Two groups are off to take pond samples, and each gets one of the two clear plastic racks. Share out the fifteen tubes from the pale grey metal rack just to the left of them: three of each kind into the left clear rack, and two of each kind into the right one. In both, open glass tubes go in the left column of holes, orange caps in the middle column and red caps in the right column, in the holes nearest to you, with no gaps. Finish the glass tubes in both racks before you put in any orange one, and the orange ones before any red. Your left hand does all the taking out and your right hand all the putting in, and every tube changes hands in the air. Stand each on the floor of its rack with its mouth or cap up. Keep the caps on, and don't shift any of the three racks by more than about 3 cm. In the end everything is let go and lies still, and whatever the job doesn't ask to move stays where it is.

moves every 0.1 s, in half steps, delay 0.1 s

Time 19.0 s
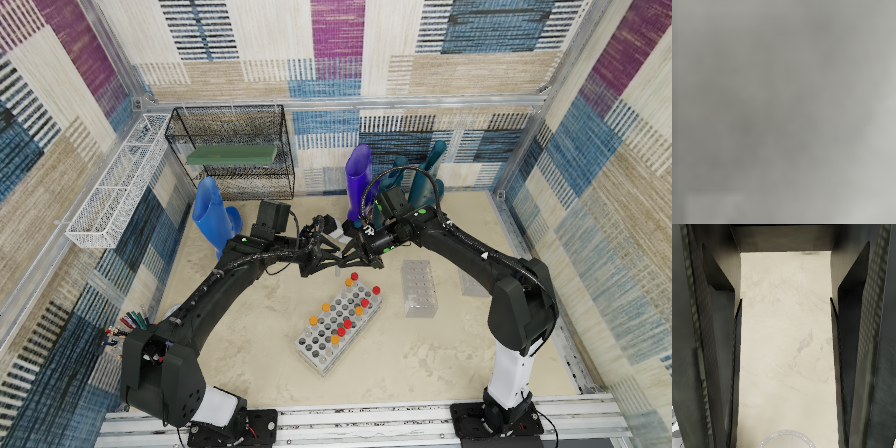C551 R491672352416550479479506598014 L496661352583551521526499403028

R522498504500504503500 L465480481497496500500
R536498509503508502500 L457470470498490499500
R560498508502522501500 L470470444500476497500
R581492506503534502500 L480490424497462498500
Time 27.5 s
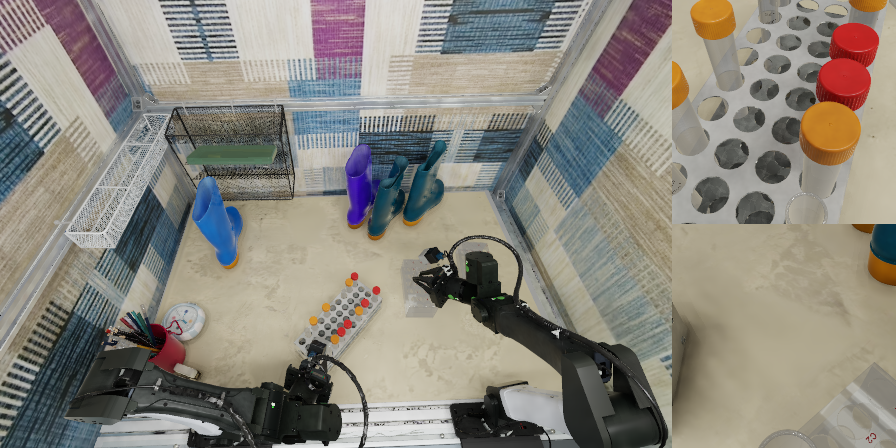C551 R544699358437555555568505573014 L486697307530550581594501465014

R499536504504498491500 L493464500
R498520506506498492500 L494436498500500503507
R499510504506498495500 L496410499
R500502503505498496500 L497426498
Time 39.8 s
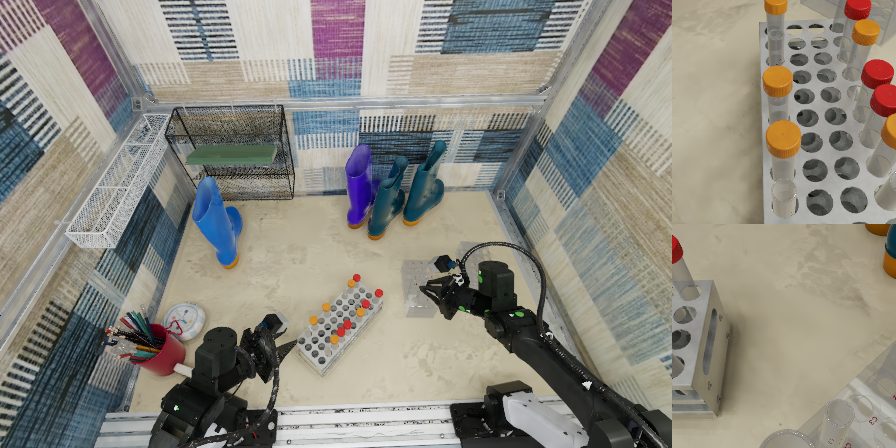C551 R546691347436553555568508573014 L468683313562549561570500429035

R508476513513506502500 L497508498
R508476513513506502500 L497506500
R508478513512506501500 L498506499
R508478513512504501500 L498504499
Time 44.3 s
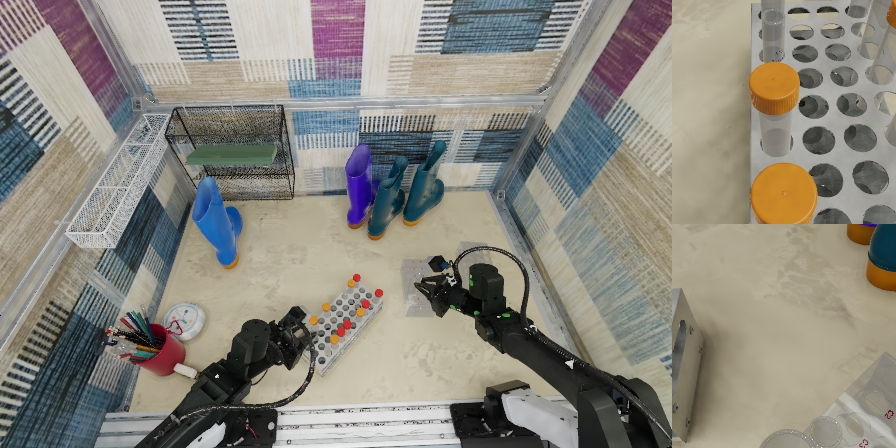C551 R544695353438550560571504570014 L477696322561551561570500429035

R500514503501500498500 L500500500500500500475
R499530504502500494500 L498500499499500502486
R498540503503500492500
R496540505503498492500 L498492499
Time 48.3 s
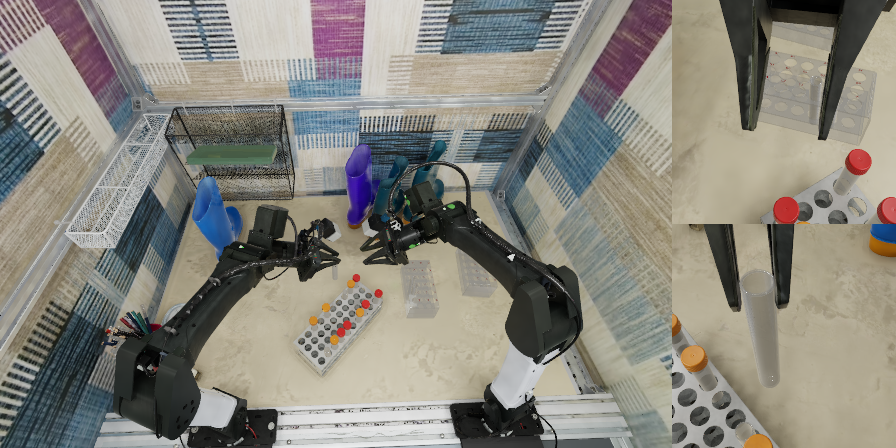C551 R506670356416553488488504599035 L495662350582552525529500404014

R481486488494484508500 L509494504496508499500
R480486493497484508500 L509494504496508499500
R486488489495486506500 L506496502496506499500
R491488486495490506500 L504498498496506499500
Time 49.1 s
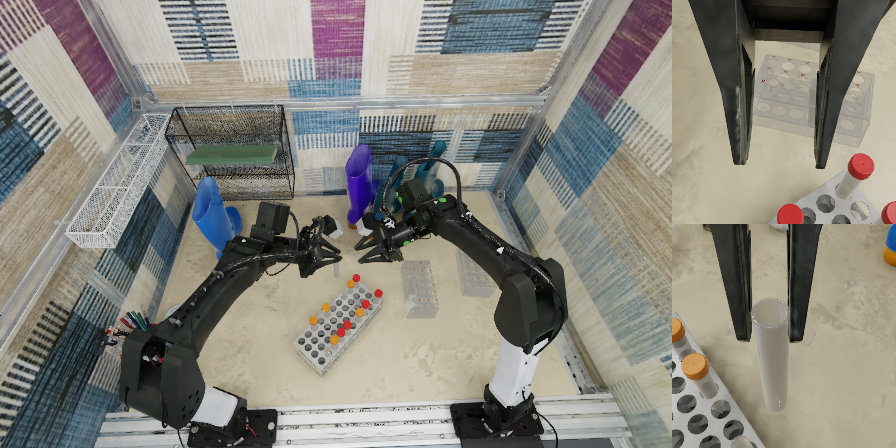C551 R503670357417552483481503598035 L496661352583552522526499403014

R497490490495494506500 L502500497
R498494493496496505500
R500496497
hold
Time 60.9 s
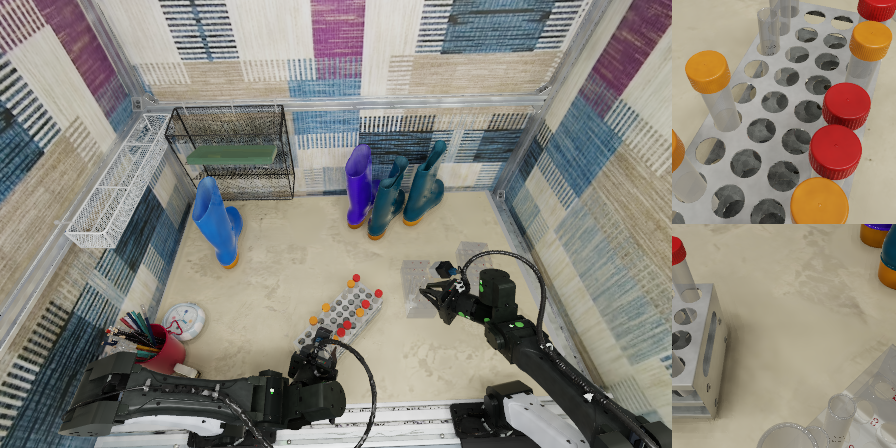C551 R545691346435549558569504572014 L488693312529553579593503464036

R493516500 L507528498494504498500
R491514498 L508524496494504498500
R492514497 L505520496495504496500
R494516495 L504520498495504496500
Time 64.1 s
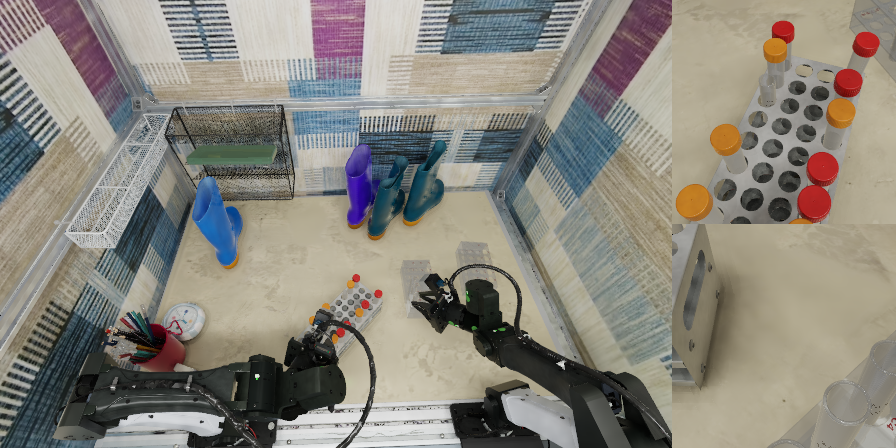C551 R544705346437553557568502573030 L489672312531555577592501462014

R523488470 L523434520500518503500
R522488471 L521448519500518503500
R519478469493494500500 L540448530502528497500
R515472464487490500500 L553458543501538496500
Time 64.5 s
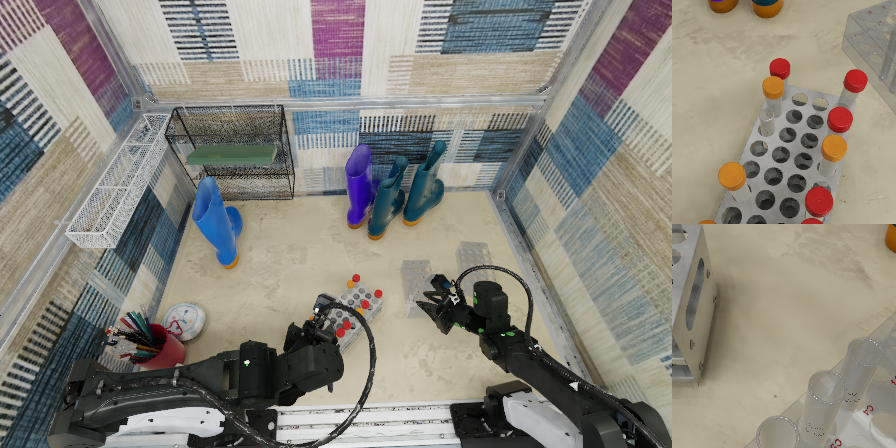C551 R547702344438552559569499573030 L490665315534556575591503458014

R509470472490492500500 L547464538502532494500
R487444488496484502500 L549466527503536492500
R469440494493476502500 L551468521504540491500
R459426501495470504500 L545472534504538491500
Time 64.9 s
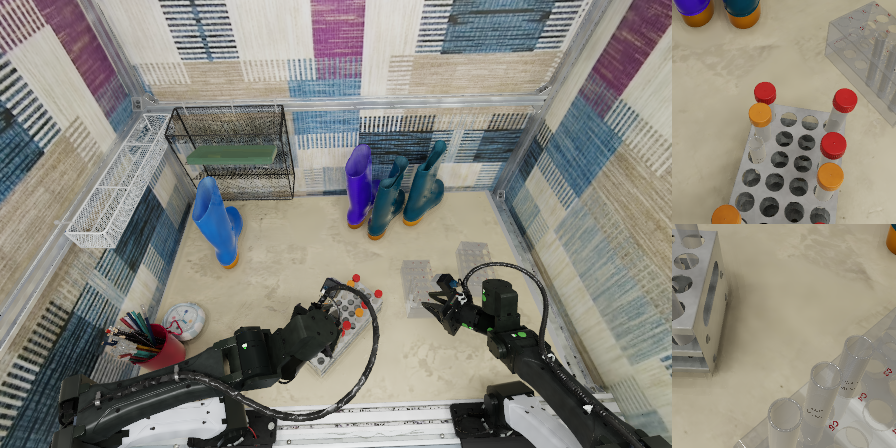C551 R548696342437553557567500575030 L494664322541558570585503448014

R450420503495466504505 L541474536504538491500
R444422498495464504505 L541476529503540492500
R442422496495462504500 L539476525503542492500
R458444493495470504500 L535472514504534491500
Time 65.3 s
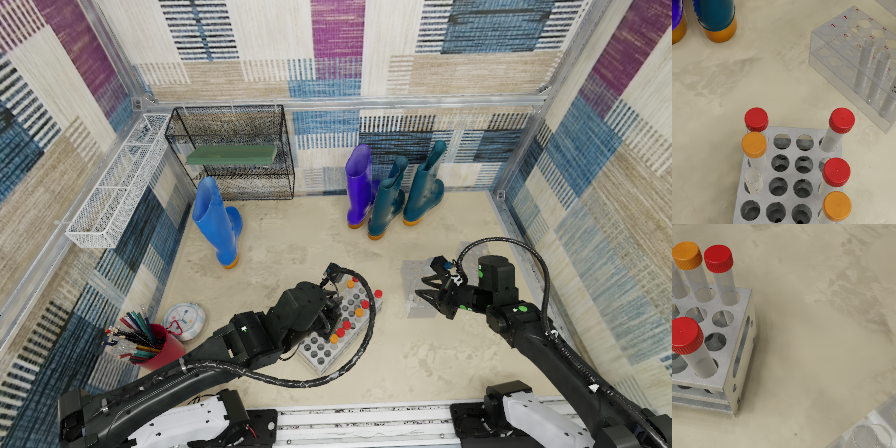C551 R541684345429553547556501583035 L495665329549560564578502438014

R458448493495470504500 L534466515506534489500
R452446494493466502500 L531460519507536488500
R446436499495462504500 L525458529507536488500
R435440506498456506500 L523458535508542486500
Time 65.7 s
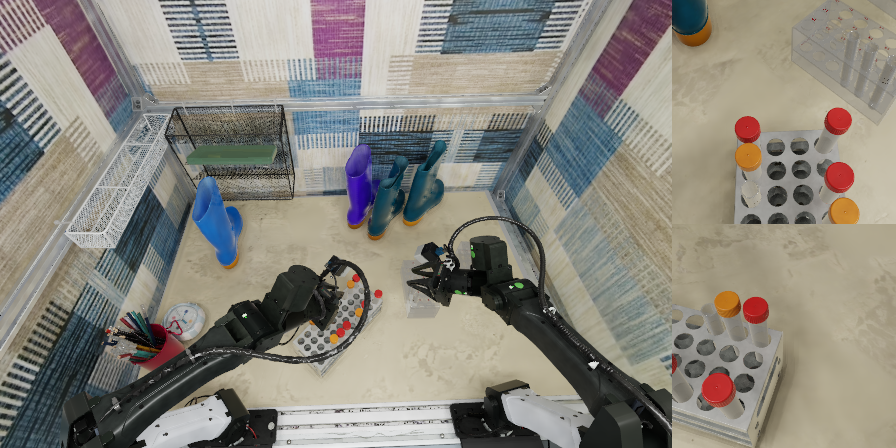C551 R534676347424553536544502590035 L496666333555561556571501429014

R428456503496452505500 L525458537508548486500
R422476501494446505500 L524458538510552487500
R420486500494444505500 L525458534510556487500
R423490499495444506500 L523458530510558487500
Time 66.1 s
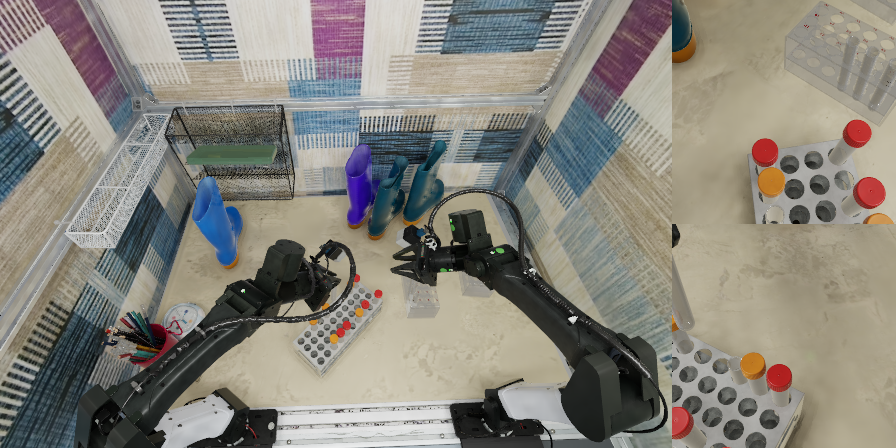C551 R523670352417553519523502597035 L495666341564561546560499420014

R428490496494446508500 L519462525508556489500
R450488487494458508500 L520468510507546490500
R459486484492464507500 L520474503504540491500
R466486482494468505500 L518474499503536492500
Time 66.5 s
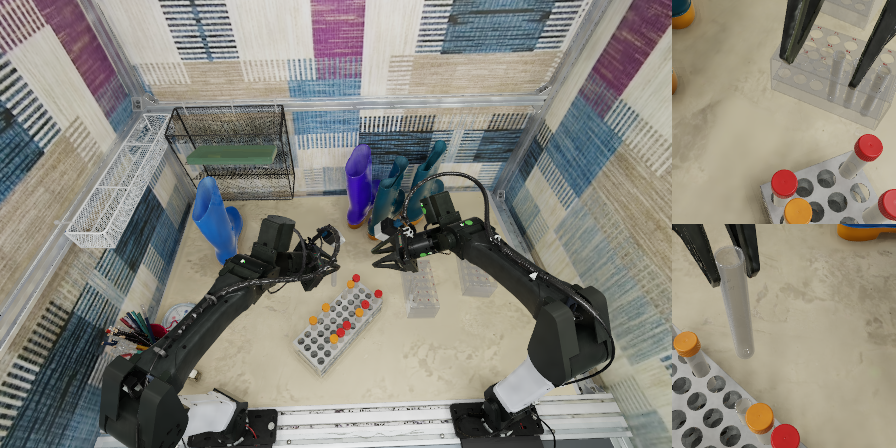C551 R512671355415552499501503600035 L495665348573559534543499410014

R464484488494470505500 L515474506503530492500
R471490485491474506500 L512476507503526492500
R479492481489478504500 L512480501500522493500
R482492484489482504500 L512480501500518493500
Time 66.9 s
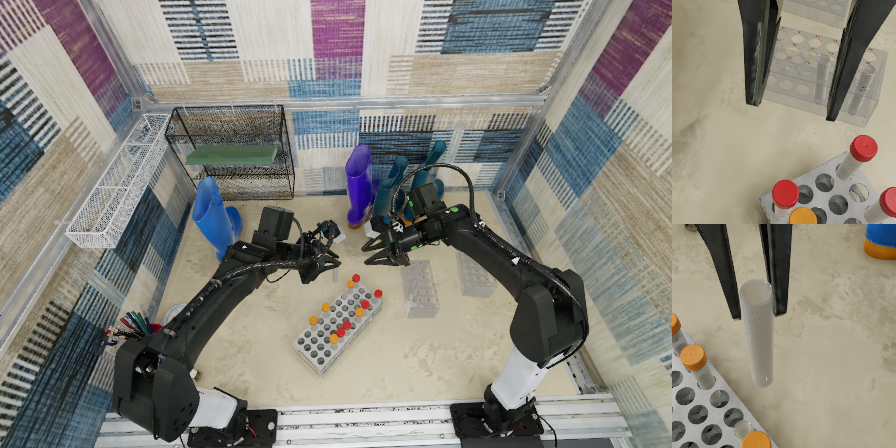C551 R507670356415552490489502599035 L495664350577559526533499406014

R484490485491484506500 L512478501500516493500
R484488488491486506500 L510478503500514493500
R484488491491486506500 L511478506500512493500
R486488489491488506500 L510480503500510493500
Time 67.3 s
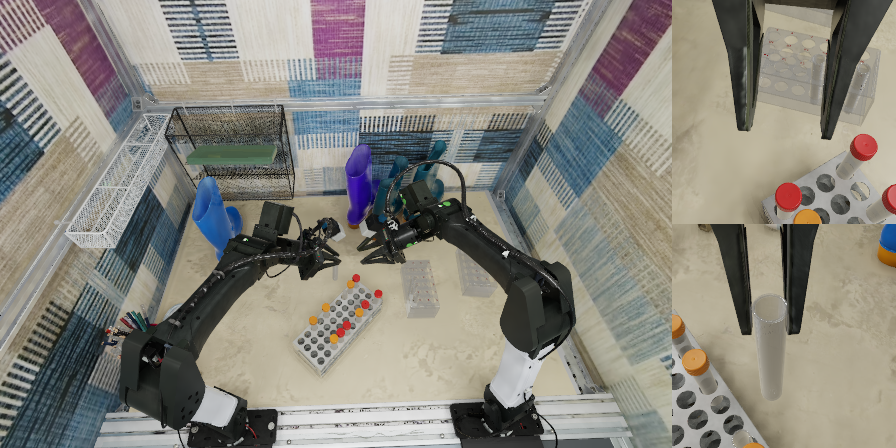C551 R504670357416552485483501599035 L495664351578558523529499404014

R491490486489492504500 L510480500500508493500
R496490482489494504500 L510480497500508493500
R498490483489494504500 L510478497500508493500
R498490483489494504500 L510478497500506493500
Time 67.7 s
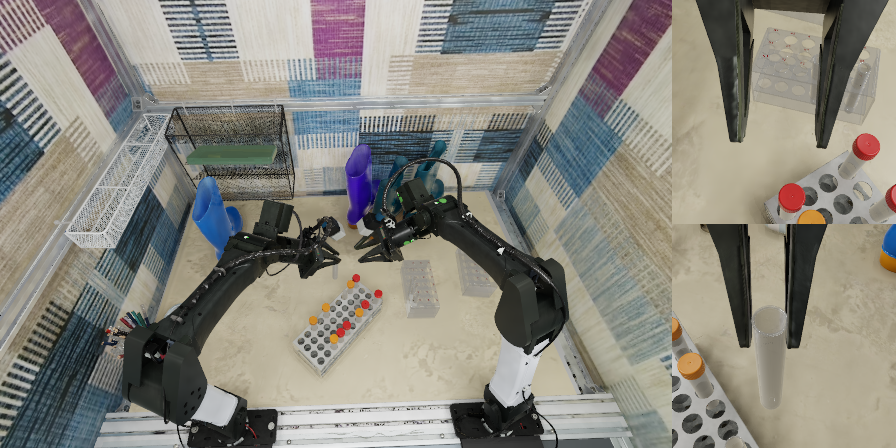C551 R503670357416552484481501598035 L495664352578558522528499404014

R496490485489494504500 L510480497500506493500
R497490488492496504500 L510484497499506494500
R499496492493498502500 L507490498
R499498494 L504496498
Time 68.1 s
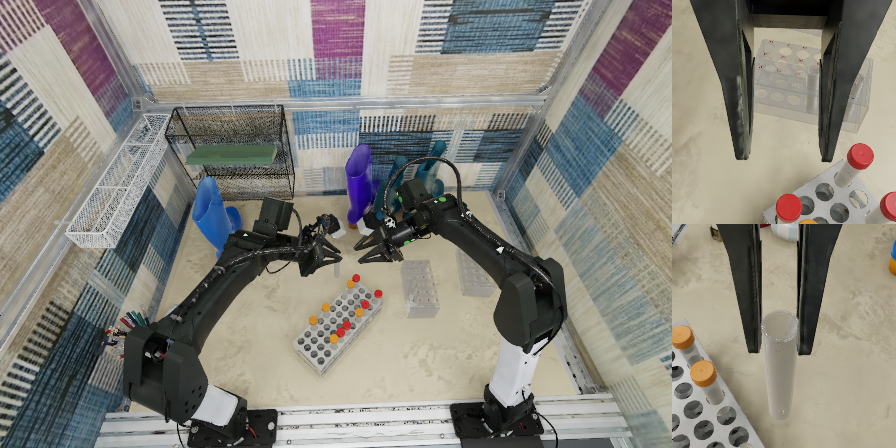C551 R503669356416550480479503598035 L496661352580556520526499403014

hold
hold
hold
hold
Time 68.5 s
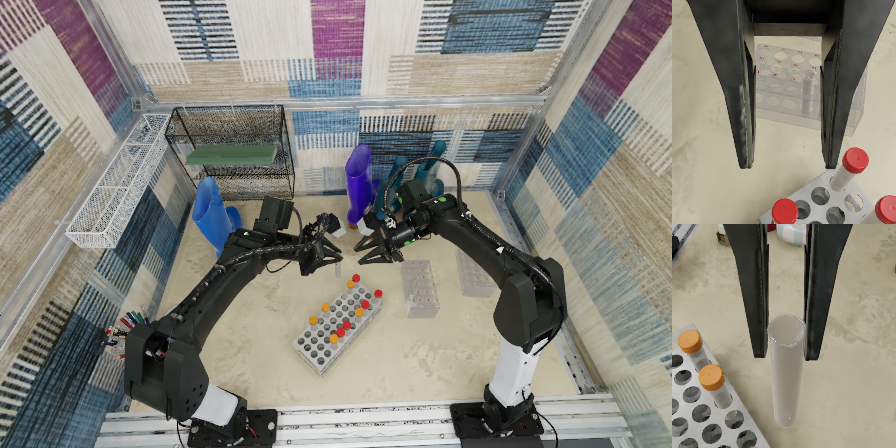C551 R502668355416549479479505598035 L497661351581556519525498403014

hold
R486504502
R470508503502502501500
R460514497
R460516497
R467520500500506497500
R476518505501506496500
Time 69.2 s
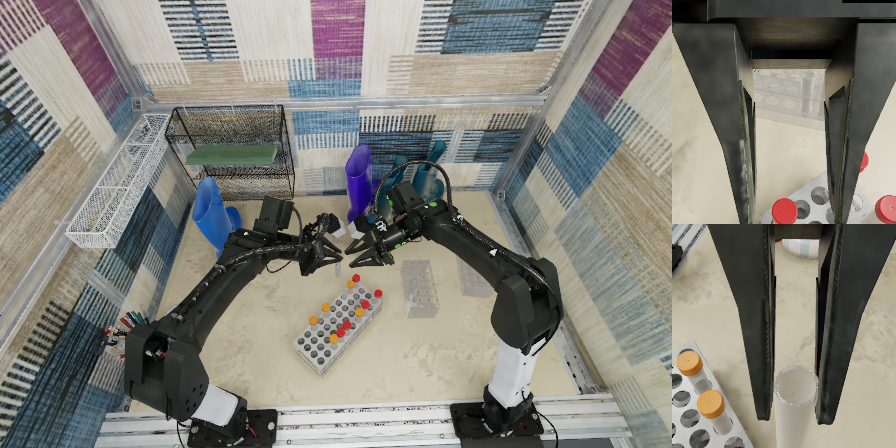C551 R496669353415548477476505597035 L497661351581556519525498403014

R482518507501508496500
R491520508499508494500
R492522507500506493500
R491520506500506493500
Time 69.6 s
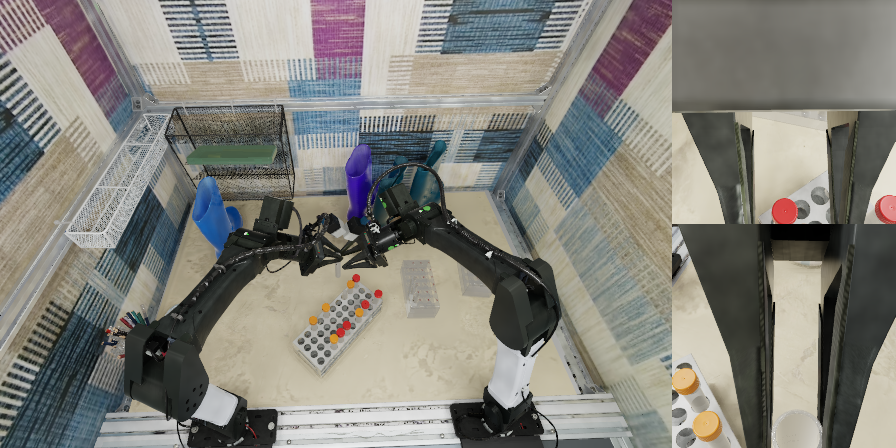C551 R493669352415547477476505597035 L497661351581556519525498403014

R488520503500506493500
R486520505500506493500
R492520507500506493500
R498520509500506493500
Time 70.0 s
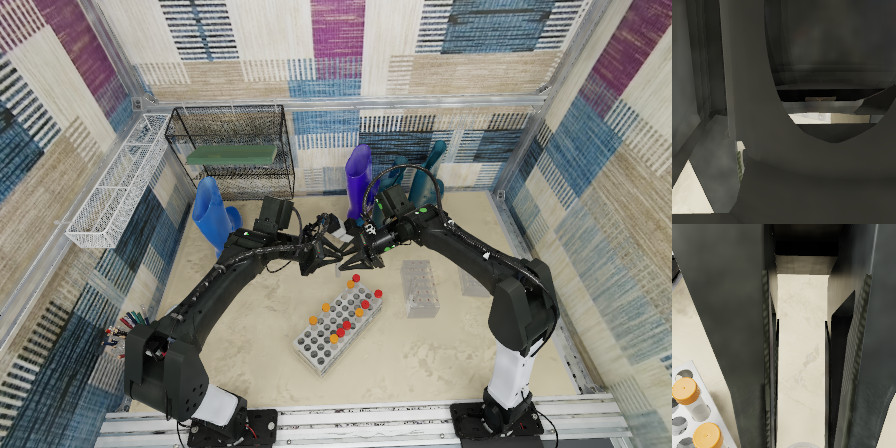C551 R490669351415547476476505597035 L497661351581556519525498403014

R501518508502506494500
R503516510502506494500
R503516510502506494500
R503516510502506494500
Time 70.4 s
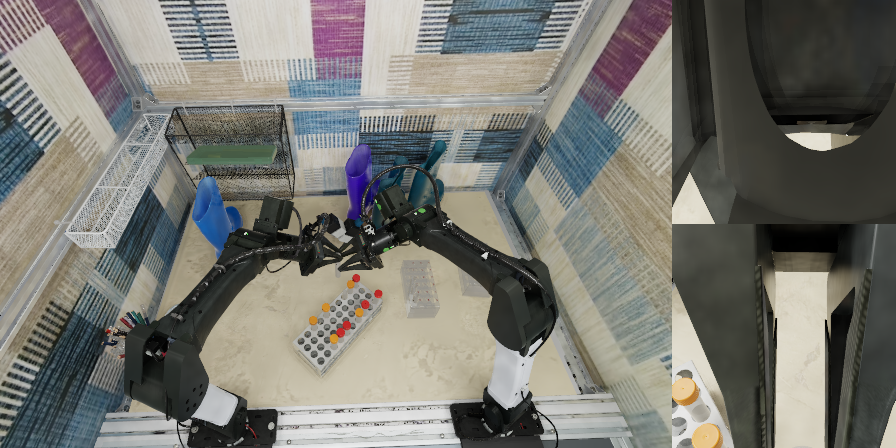C551 R490670351415547477476506597035 L497661351581556519525498403014

R502514507501504496493
R502510504501504496493
R502506504501502498478
R502502501501500498481
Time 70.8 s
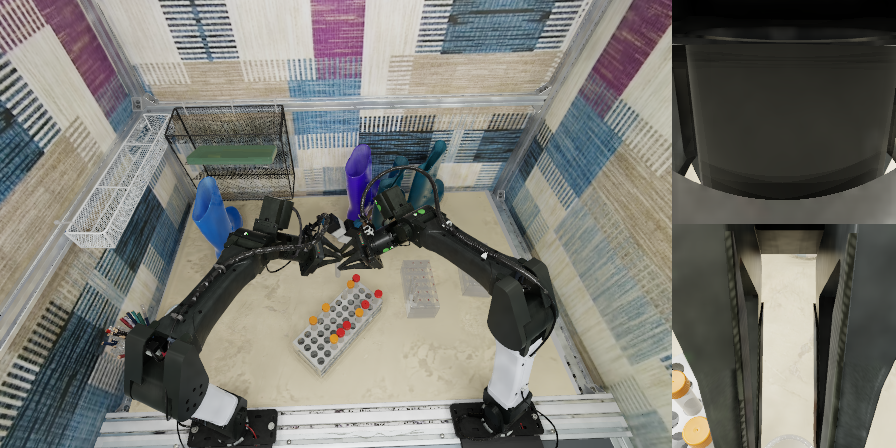C551 R490672352416549479479505598024 L497661351581556519525498403014

R500500500500500500490
hold
hold
hold
R501498498500500500506 L500500500500500500515
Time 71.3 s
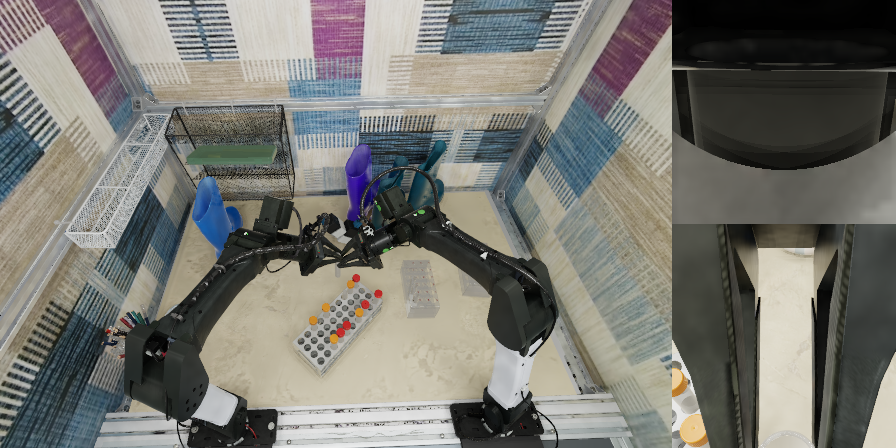C551 R490672352416550479479505598014 L496661352580556519525498403014

L500500497500500500515
R506498499 L488494493500500500510
R508498499 L477488490
R525498504502504501500 L467482487499498502500
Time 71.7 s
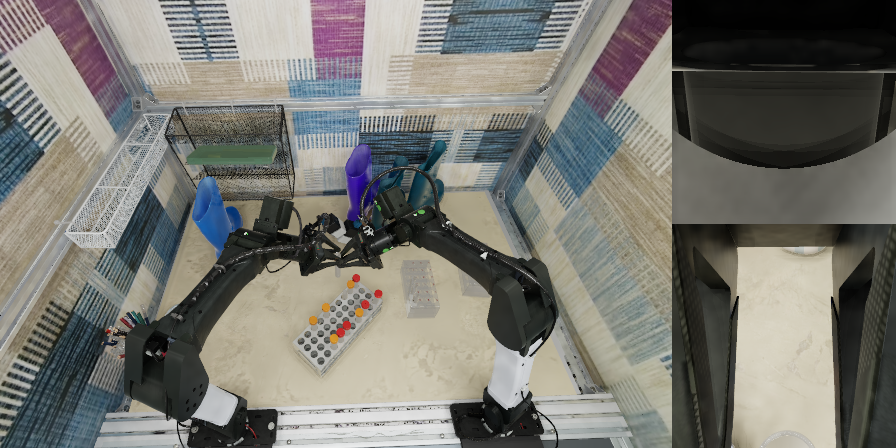C551 R490672352416550479479505598014 L496661351580556519525498403028

R544496508502508501500 L461472488499494502500
R567492511502518501500 L471466485499490502500
R586474515506526505500 L484464485500486503500
R586464512511528506500 L490470487499484504500
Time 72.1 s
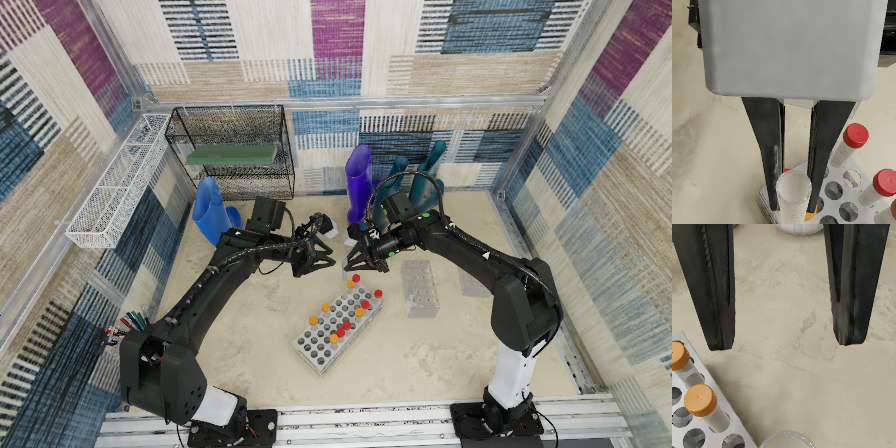C551 R497677352416551481484510598014 L492661351578559520528496404029

R585462514512530507500 L496482489498482506500
R584468516511530506500 L498494489496480509500
R587478518508532503500 L501500488494478508500
R590480518506532502500 L500512487493476510500
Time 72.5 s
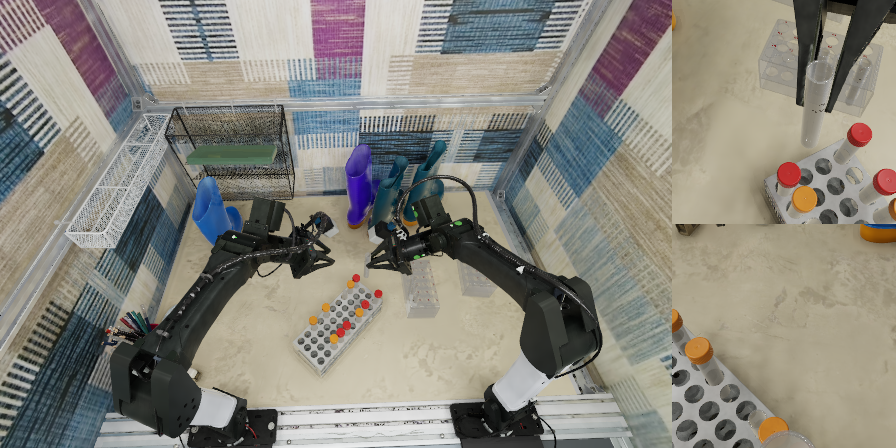C551 R511674354414551496500508600014 L491659349574562526535497406029

R591480516508534503500 L498520489493474510500
R589480515508532503500 L500522493496474509500
R589484515508532503500 L499520494497474508507
R588488516509532502500 L498518499498472509507
